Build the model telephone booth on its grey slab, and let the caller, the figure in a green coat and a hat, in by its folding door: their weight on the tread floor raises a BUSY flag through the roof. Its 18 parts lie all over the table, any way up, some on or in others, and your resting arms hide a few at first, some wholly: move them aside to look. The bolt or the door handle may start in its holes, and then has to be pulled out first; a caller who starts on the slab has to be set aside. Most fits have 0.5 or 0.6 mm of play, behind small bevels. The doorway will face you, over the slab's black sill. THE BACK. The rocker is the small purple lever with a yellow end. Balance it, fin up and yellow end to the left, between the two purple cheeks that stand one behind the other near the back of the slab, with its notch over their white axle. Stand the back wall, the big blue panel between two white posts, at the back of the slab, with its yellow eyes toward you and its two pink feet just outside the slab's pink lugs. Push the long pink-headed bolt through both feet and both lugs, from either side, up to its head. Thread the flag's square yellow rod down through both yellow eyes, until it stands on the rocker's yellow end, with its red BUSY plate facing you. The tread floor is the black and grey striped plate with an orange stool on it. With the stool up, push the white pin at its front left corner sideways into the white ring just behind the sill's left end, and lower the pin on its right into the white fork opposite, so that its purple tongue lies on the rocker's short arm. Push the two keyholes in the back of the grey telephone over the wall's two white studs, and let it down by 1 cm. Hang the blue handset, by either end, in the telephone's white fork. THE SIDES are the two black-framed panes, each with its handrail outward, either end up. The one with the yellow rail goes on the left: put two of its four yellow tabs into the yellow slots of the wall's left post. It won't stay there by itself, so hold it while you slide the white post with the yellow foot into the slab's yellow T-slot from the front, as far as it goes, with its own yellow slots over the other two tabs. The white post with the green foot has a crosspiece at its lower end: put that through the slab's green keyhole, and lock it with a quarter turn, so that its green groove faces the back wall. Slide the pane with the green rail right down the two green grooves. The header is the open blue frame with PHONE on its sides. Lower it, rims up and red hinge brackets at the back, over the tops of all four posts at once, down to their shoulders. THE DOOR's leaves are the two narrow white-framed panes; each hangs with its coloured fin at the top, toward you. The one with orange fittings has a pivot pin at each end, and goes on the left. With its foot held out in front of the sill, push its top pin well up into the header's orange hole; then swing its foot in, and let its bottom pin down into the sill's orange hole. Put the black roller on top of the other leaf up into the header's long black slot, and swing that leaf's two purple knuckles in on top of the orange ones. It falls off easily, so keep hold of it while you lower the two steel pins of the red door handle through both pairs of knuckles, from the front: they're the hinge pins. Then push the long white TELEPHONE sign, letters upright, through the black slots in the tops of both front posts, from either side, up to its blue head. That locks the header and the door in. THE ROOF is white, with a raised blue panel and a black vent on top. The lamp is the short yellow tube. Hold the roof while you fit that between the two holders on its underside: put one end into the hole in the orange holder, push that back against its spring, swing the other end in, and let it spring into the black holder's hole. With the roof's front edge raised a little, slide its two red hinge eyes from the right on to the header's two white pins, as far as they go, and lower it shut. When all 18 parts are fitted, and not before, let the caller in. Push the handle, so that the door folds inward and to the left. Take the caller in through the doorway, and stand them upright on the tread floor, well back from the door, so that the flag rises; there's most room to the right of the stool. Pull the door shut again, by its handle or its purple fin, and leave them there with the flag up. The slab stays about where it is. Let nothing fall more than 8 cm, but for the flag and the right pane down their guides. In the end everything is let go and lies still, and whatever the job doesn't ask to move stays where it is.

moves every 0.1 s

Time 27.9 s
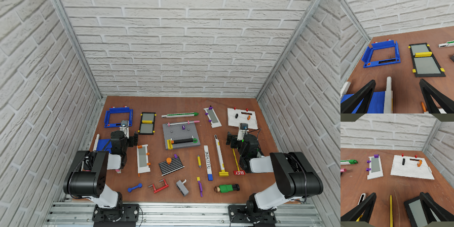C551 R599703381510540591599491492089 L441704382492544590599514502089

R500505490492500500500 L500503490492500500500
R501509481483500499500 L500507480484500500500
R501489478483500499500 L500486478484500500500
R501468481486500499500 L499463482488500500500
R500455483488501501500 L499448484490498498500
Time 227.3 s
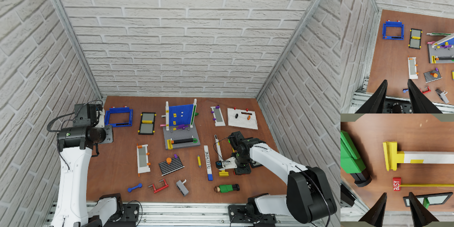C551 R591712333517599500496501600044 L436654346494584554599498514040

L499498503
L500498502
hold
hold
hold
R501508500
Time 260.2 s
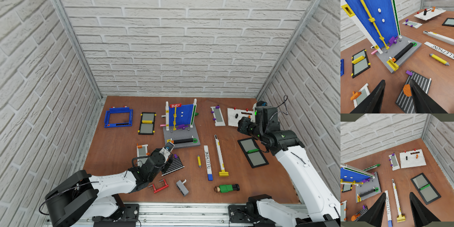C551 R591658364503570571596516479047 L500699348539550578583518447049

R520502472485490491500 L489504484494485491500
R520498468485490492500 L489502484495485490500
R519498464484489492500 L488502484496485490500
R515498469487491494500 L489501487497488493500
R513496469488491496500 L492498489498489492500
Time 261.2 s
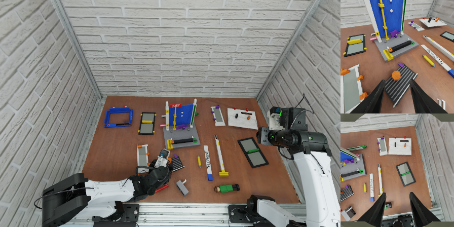C551 R605654348508582556599498487047 L500702338535549579592496461049

R504492496 L504500504503499496500
R500496496 L502500505502499498500
R499498497 L500503505502499500500
R499497497 L499505504501499502500
R499497498 L498505504
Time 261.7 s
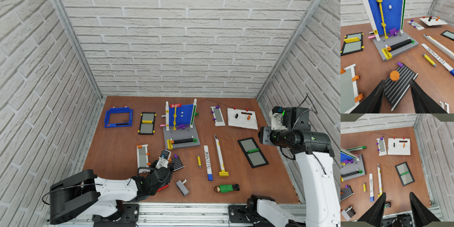C551 R606653348509582556599498487047 L502705338535549579592496461049

R499498498 L497504504501500502500
L497505505501500502500
L498504504
L499502503
L499499502
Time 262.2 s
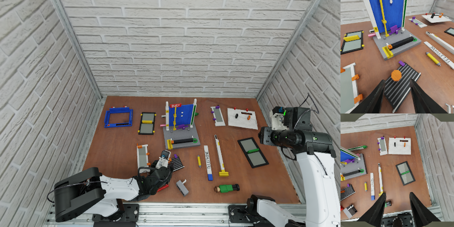C551 R605653347507583555599500488047 L501707339534551579592497462049

L499498502
L499498502
L499499502
L499499501
hold
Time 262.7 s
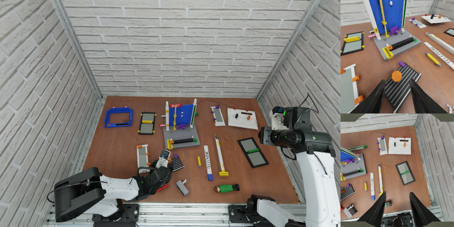C551 R605653347507583555599500488047 L501707339534550580592498461049

hold
hold
hold
L504498505501500498500
L509497509502500495500
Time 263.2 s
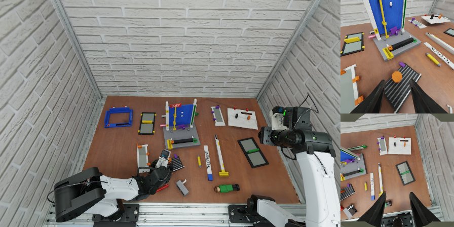C551 R605653347507583555599500488047 L501707340534549580592498461049

L509502511502499496500
L509506510502500497500
L507506509501500498500
L506505508
L506501506
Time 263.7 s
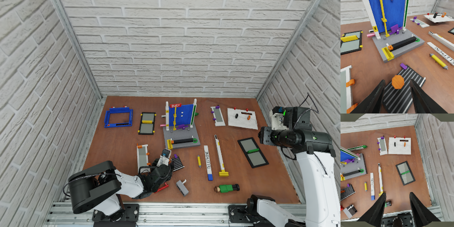C551 R605653347507583555599500488047 L502711343534549580593498462049

L505501504501500499500
L505501504
L504503505
L504503505
L504504505500500500500
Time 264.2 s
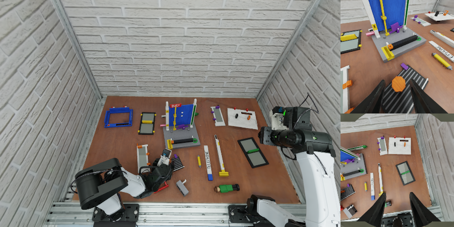C551 R605653347507583555599500488047 L502713344533549580593499463049

L504504504
L504503504499500500500
L504501503
L505498503
L505498502
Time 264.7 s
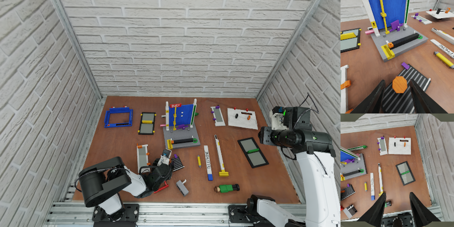C551 R605653347507583555599500488047 L502714345533550580593499463049

L505498502
L505498503
L504499502
L502500501500500500465
L500501500500500501465
L500501500500500501481
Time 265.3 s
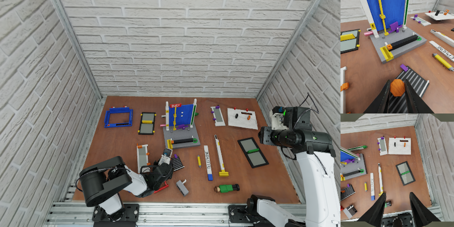C551 R605653347507583555599500488047 L503714345533550580593498462026

L500501500500500500489
L499501500500500501489
L499501499500500501489
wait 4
R498499509503495496500 L494499496497501506490
R495497519506490493500 L488498492494501511490
R490501524507485490540 L496486494495504508490
R485507525506483488540 L506476498497507504490
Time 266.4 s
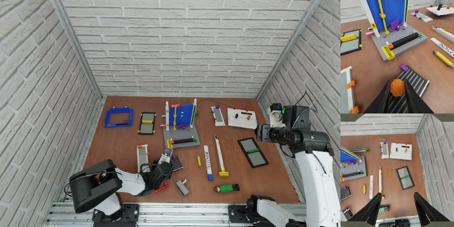C551 R604652352506579561600495496076 L502711344531554578592503461026

R485511521505484488521 L516470502499509499490
R485510519504485489500 L522467509502510496490
R486509517504486489500 L526467513504511494490
R484510517504486490500 L529465517506512492490
R487510513503488491500 L526468515505510492490
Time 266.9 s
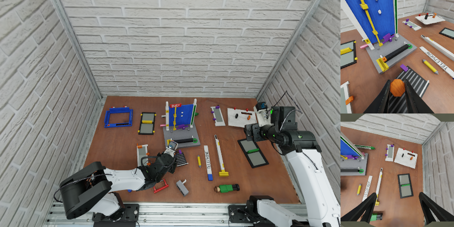C551 R598655358503575566598484514087 L509701348541552575588501452026

R486511512503489491500 L527468521507510492490
R484510512504488491500 L528469526507509492490
R481512512504487491500 L530466533509509491490
R485510510503489492500 L527467527509508491490
R484509510504489492500 L525470531509507491490
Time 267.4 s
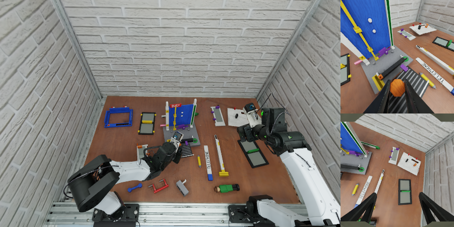C551 R592658362499572569593475527087 L516695358549546574584499445026

R482511510504488491500 L522475535509506491490
R479513510504487491500 L521478543509506492490
R483511509504489492500 L518478535509505492490
R478512510505487491500 L516480535509505493490
R472515512507484489500 L514484537509504494490
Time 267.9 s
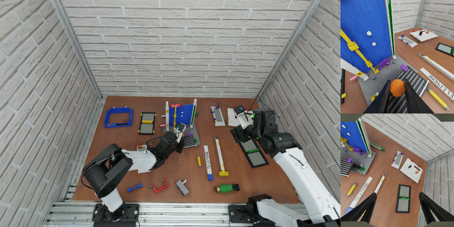C551 R584661365494569572585466540087 L520695372552542575582500443026

R464519512508480487500 L510488537508503494490
R462520512509479486500 L507490532507502495490
R461518512511479486500 L507488523506503495490
R461516511513479487500 L508485520507503495490
R461516509514479487500 L507484519507503494490
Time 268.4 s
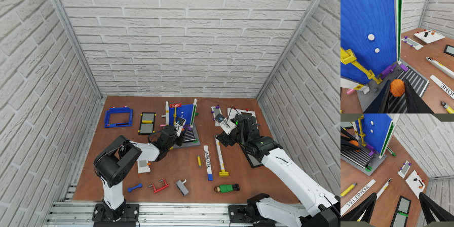C551 R569670368483564575565450557087 L521698383552540576582501443026

R461515508515479487500 L506485519507503494490
R460515507515479487500 L506486519507503495490
R460515506516479487500 L506486518508502495490
R462516503516480487500 L506486515508502495490
R463517501517480488500 L505487512508502494490
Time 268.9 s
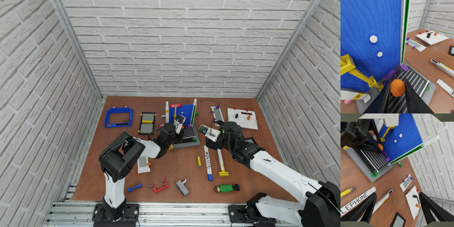C551 R554679370471557577539433563087 L521699388552538576582502443026

R465518498517480488500 L505490511507502494490
R467519496517481489500 L505493510507502494490
R470518493515482490500 L504501507505502495490
R473517492514484491500 L503506506504502497490
R477514491513486492500 L502503504503502497490
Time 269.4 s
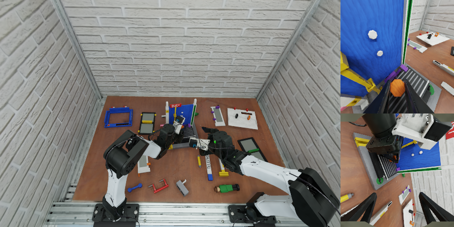C551 R543688367461550577514420559087 L521702390553534577582502443026

R480513490512487493500 L501504502
R482512489511488493500 L501503500
R484512489510488494500 L502497500
R486512488509489494500 L502495500502502498490
R489511488507490495500 L502495500502502498490
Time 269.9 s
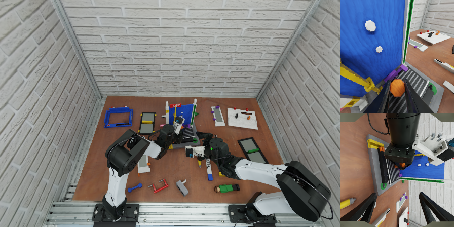C551 R538694364455546577499414551087 L521704390554535577582501442026

R490509488506492496500 L502496500
R492508489504494497500 L501497500
R494510490501495497500
R497512490500496497500
R498513490499497497500 L498502500
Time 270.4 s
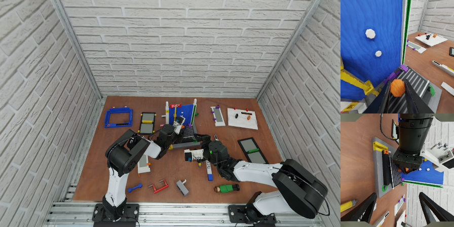C551 R537696363453544576494412547087 L522702390555533577581501441026

R498515489498496497500 L498502500
R498513490498497498500 L499502500
R499511491499497498500
R498509491499497499500
R498508492499498499500
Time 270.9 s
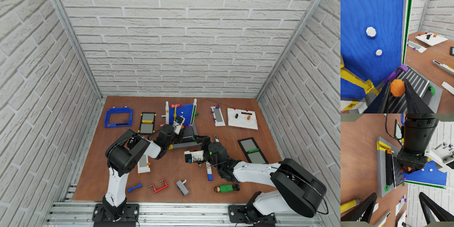C551 R537697362453545575493413548087 L521703390555533577581501441026

R498508492
R498508492
R499507494
R500503497
hold
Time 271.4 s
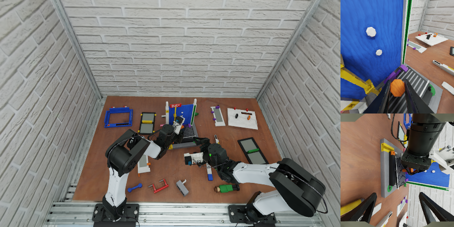C551 R536699360452547574491413549087 L521703390555533577581501441026

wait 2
L498501500
L497501500500499500490
L495501500
L494501500
L494499500
L496497501
L497496501
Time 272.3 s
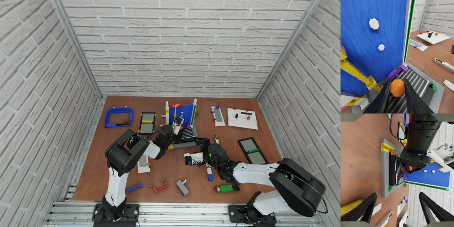C551 R536699360452547574491413549087 L520704390554534577581501442026

L497495501
L497495500
L497495500502499498490
L498494500
L498494500
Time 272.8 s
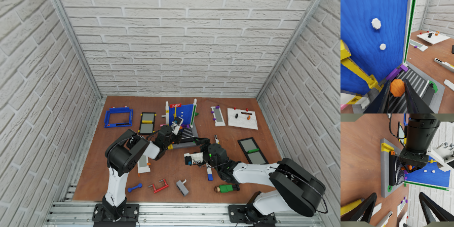C551 R536699360452547574491413549087 L519704390554534577581501442026

L498494501
L498494501
L498495500
L497495501
L497496501
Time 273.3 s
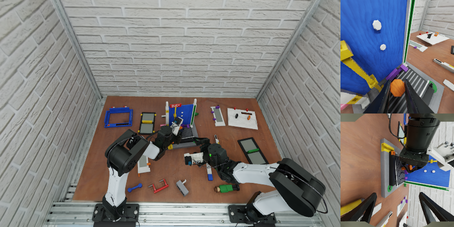C551 R536699360452547574491413549087 L519704390555532577581501442026

L497496501
L497496501
L497497501
L496497500
L495497500
